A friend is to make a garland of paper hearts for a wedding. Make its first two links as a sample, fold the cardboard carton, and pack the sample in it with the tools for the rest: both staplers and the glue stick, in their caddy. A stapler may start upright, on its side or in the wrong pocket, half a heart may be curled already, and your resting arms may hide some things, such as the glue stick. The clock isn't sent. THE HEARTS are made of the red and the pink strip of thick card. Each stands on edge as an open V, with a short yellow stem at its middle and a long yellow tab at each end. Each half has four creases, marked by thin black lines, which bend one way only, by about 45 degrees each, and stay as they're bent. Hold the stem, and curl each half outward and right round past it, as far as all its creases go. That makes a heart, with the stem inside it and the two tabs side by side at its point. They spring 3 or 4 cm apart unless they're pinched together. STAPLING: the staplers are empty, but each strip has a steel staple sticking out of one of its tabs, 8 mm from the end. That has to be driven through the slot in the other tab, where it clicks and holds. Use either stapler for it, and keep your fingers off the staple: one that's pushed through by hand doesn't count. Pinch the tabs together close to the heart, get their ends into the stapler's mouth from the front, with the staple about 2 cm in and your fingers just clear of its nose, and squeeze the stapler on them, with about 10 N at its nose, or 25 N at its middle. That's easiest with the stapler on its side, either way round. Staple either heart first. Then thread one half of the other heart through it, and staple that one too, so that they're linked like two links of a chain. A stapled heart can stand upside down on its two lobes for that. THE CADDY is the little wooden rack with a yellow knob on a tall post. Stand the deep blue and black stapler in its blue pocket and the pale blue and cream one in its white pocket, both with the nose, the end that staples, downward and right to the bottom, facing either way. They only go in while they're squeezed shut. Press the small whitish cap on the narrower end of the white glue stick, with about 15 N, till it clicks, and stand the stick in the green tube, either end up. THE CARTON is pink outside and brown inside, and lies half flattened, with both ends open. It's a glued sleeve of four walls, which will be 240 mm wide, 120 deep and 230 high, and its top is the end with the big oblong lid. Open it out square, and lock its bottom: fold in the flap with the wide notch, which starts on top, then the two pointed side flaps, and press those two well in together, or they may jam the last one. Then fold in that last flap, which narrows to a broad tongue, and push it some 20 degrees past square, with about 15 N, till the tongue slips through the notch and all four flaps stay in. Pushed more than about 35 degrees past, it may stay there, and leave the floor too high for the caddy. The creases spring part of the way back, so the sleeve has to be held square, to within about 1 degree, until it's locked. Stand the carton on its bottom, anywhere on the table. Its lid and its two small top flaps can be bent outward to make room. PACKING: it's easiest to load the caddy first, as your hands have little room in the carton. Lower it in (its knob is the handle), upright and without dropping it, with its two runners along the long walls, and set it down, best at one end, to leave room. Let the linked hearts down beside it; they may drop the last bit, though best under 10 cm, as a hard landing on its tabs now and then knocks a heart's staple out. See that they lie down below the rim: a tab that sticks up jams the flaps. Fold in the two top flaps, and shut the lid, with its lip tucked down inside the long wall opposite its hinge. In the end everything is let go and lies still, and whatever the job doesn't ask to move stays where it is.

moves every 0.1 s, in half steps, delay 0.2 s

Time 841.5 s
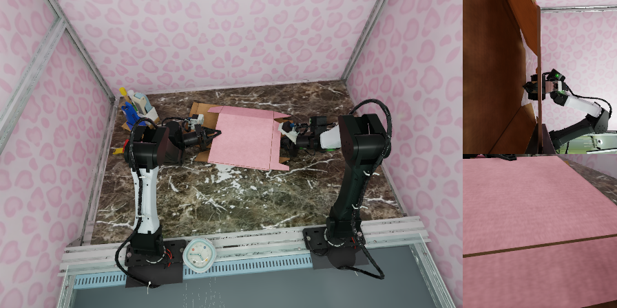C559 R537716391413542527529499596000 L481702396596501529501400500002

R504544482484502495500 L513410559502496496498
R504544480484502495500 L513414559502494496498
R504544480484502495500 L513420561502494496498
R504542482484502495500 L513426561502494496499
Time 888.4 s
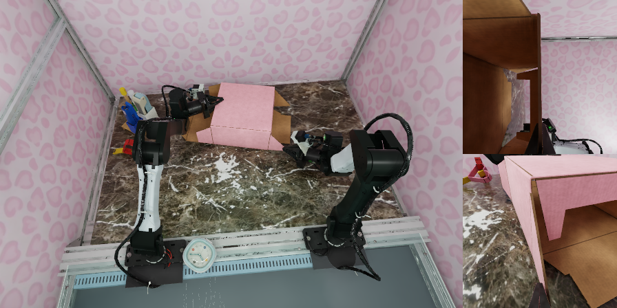C559 R544708381416531545547497588000 L483689428593499538499400500002

R460490587502508498500 L497590484467500505499
R436490569500508498500 L497590484467500505499
R423488556502508500500 L497590484467500505499
R444484541504510500500 L497590484467500505499
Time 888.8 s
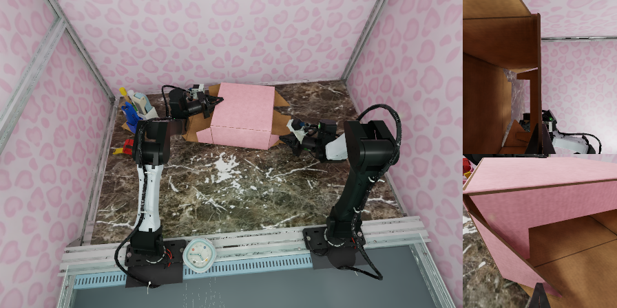C559 R540708393416531545547498588000 L483689428593499538499400500002

R456486526504508500500 L497590484467500505498
R461490515502508500500 L499590484467500505499
R458492502504504500500 L510590477467506505498
R455492492504498502500 L521590470467510505499
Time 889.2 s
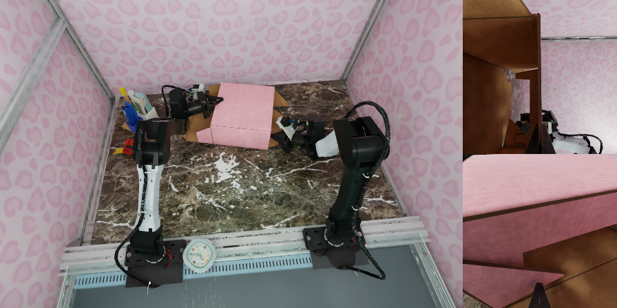C559 R532709396417533545548500588000 L483689428593499538499400500002

R461486491506494505500 L527590464467512505499
R463482489505492506500 L536588459467516505498
R465484489505492506500 L535590461467516505498
R467486487504492504500 L533588461467514505498
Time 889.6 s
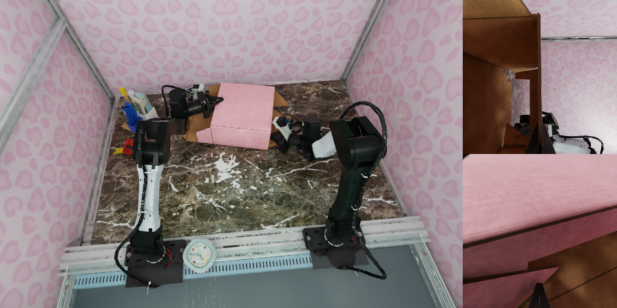C559 R529710396418534546549499587000 L483689428593499538499400500002

R479490492504496502500 L521590470467508505499
R488496497502502500500 L508590479467504505498
R500484504504500500500 L505560484478502504499
R513470509508500501500 L505530488486502503499
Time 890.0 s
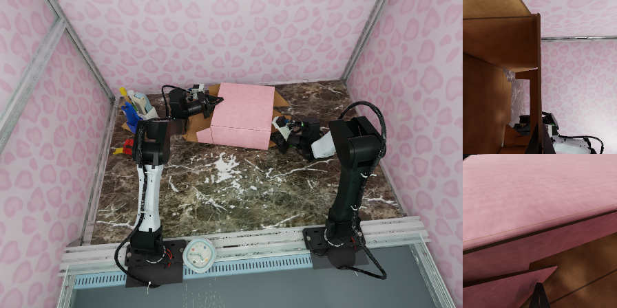C559 R529710396418533546548499587000 L483689428593499538499400500002

R515466511510498501500 L505520490490502503498
R523450516514498503500 L502492496498502502499
R530436525520498502500 L500462502506500501499
R526430528522498502500 L498454504510500501499
R542438528522498500500 L498486500502500502498
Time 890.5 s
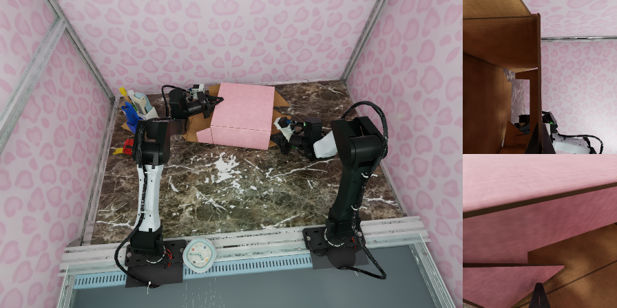C559 R532711395417535545548502588000 L483689428593499538499400500002

R558450525518496498500 L499516494494500501498
R563460519514498497500 L499532492490500503498
R557476515508496497500 L499530492490500503498
R543492508504494496500 L499530492490500503498
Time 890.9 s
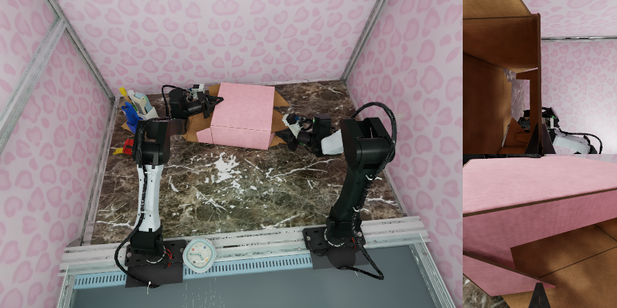C559 R540707398418533546548499588000 L483689428593499538499400500002

R537492533504496496500 L499530492490500503498
R539492560503498494500 L499530492490500503498
R536492575503500494500 L499530492490500503499
R525496556 L499530492490500503498
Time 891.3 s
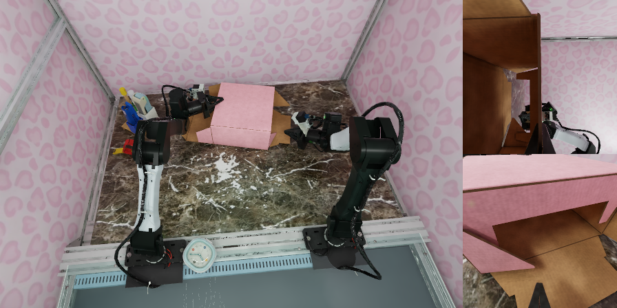C559 R548707401418534546548498588000 L483689428593499538499400500002

R520498542498500496500 L499530492490500503499
R517498536 L499530492490500503498
R518494542 L499530492490500503498
R519492540500502496500 L499530492490500503498
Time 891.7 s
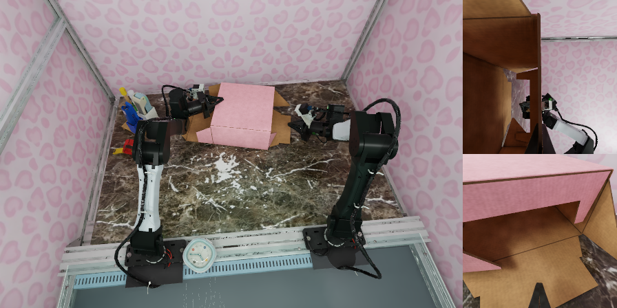C559 R552707410419536546548497588000 L483689428593499538499400500002

R515492531 L499530492490500503499
R512492527 L499530492490500503499
R512492527 L499530492490500503498
R512492527 L499530492490500503499
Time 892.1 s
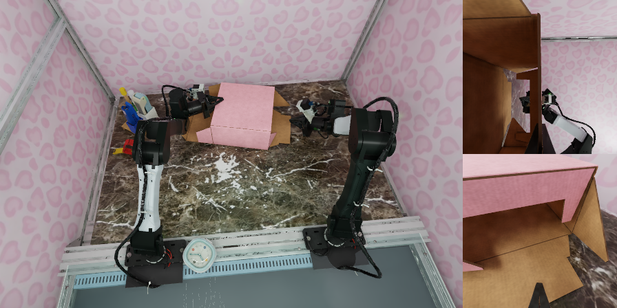C559 R555707415419537545548498588000 L483689428593499538499400500002

R514490527 L499530492490500503499
R512490527 L499530492490500503499
R510490521 L499530492490500503499
R507490515 L499530492490500503499
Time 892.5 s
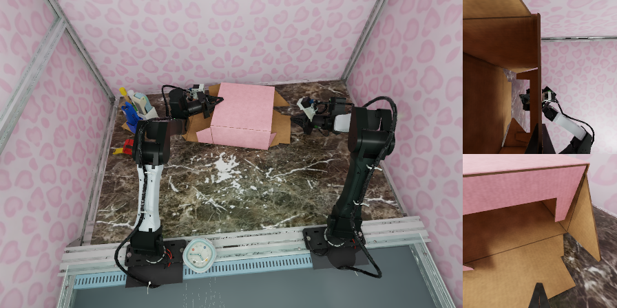C559 R556708417419538545548498588000 L483689428593499538499400500002

R503490510 L499530492490500503499
R503488512 L499530492490500503499
R503488512 L499530492490500503499
R503486512 L499530492490500503499
